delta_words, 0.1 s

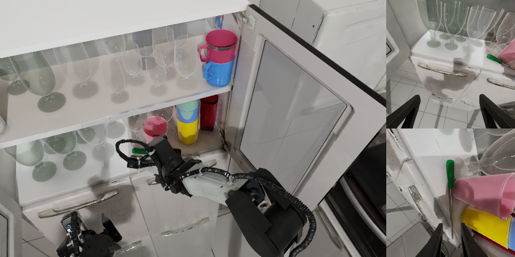R -92 783 484, -26 69 68, 12 -67 73, 27. L -269 747 258, -42 41 81, 86 -11 50, 87. Camera 866, 0 79 61, 100 0 0

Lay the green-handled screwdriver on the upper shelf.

R left 35 down 7 away 10 ccw 7 tipleft 2 open 1 L right 15 up 1 away 25 tipaway 2 cw 8 tipleft 3 close 1
